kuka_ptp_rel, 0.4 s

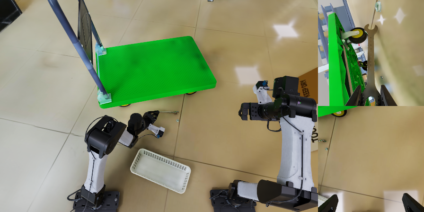R joints -14 78 97 -83 -7 -11, 280 -358 307, 45 1 -89, -3 -100 -3, 95. L joints -28 124 47 63 13 107, 433 36 59, 72 -65 -24, -2 33 -94, 30. Camera -98 38 931, 56 -2 -83, -2 -100 1

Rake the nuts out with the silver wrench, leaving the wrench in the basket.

L: PTP_REL {A1 -9.30, A2 -8.65, A3 -2.99, A4 -12.49, A5 -28.67, A6 -9.97}
L: GRIP(0.0)
